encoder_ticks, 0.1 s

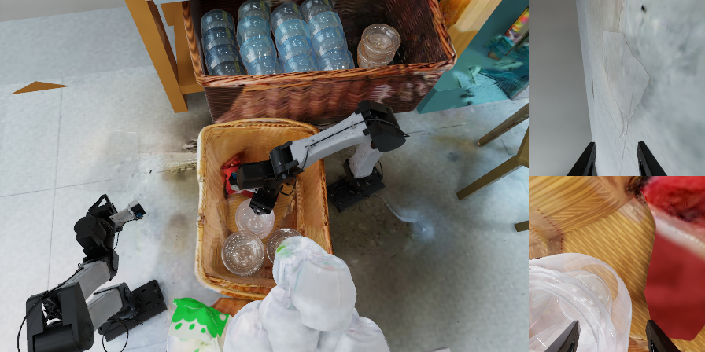R joints 74 90 61 -46 -7 34, 68 -80 97, -4 29 -96, 65 -72 -24, 60. L joints -12 70 6 41 0 90, 308 335 89, 90 -19 -40, -39 8 -92, 39. Camera -210 61 1079, 33 -18 -92, -48 -88 0
2894,3073,2740,1529,1973,2434,60,1913,2847,2119,2509,2049,3070,39

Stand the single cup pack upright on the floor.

2897,3069,2743,1525,1977,2433,61,1913,2847,2119,2509,2049,3070,40
